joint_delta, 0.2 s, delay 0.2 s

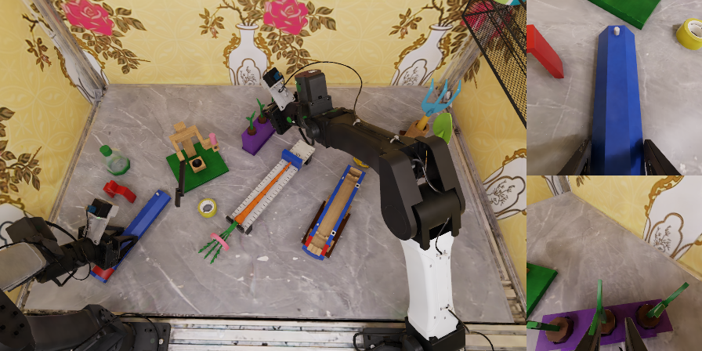R joints 23 132 99 -1 -20 -12, 552 1 116, 57 63 -52, 74 -68 -1, 20. L joints 42 83 24 -21 45 63, 227 351 24, 57 -44 -70, -47 -87 16, 47. Camera 10 -9 726, 49 3 -87, 2 -100 -2

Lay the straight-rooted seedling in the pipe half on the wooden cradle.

R507503501498503500499 L500500500500500500456
